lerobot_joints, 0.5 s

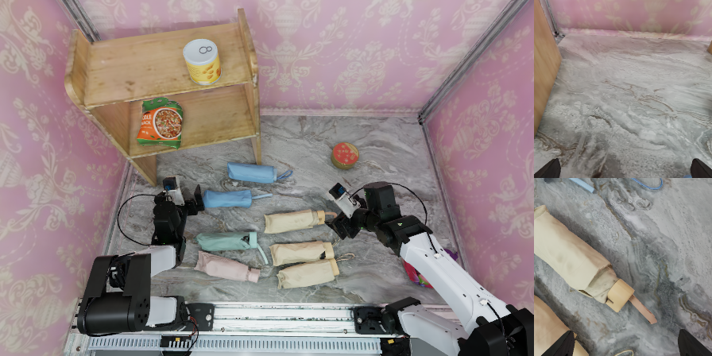R joints 18 74 46 -28 -18 -23, 286 -154 109, 39 46 -80, 73 -68 -3, 74. L joints 3 89 18 50 -1 -2, 375 328 76, 93 7 -37, 9 -100 3, 94. Camera 29 52 894, 43 0 -90, 1 -100 0
{"right_j1.pos": 18.5, "right_j2.pos": 74.5, "right_j3.pos": 45.6, "right_j4.pos": -28.2, "right_j5.pos": -17.7, "right_j6.pos": -23.2, "right_grip.pos": 79, "left_j1.pos": 3.2, "left_j2.pos": 89.4, "left_j3.pos": 17.6, "left_j4.pos": 50.1, "left_j5.pos": -1.1, "left_j6.pos": -2.4, "left_grip.pos": 100}

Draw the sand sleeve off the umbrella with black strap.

{"right_j1.pos": 44.4, "right_j2.pos": 97.1, "right_j3.pos": 72.6, "right_j4.pos": -58.8, "right_j5.pos": -11.5, "right_j6.pos": -43.0, "right_grip.pos": 79, "left_j1.pos": 3.2, "left_j2.pos": 89.4, "left_j3.pos": 17.6, "left_j4.pos": 50.1, "left_j5.pos": -1.1, "left_j6.pos": -2.4, "left_grip.pos": 100}
